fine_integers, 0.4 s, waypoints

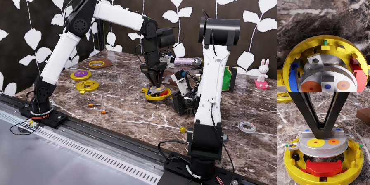R 298 -89 37, 32 90 -30, 94 -34 0, 35. L 322 -16 70, -4 -22 -97, -33 -92 22, 12. Camera -500 -400 527, 76 44 -48, 49 -87 -1
29845,-8896,3690,-17120,-12027,-12606,3459,32208,-1560,7023,28730,-4981,31,1248

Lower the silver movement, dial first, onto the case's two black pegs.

29877,-8949,3680,-17140,-11984,-12732,1978,32329,-1546,6811,28794,-4969,146,0
